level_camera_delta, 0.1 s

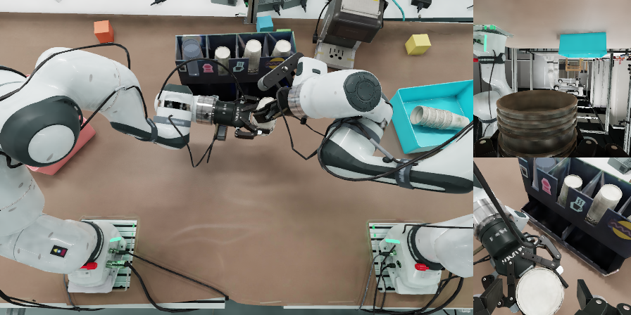R 100 711 403, -35 85 40, 75 0 66, 87. L 118 797 395, 99 0 -15, 15 0 99, 74. Camera 1033, 2 95 32, 100 -2 0

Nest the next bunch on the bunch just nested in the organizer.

R501499500500500500501 L500500500500500500460
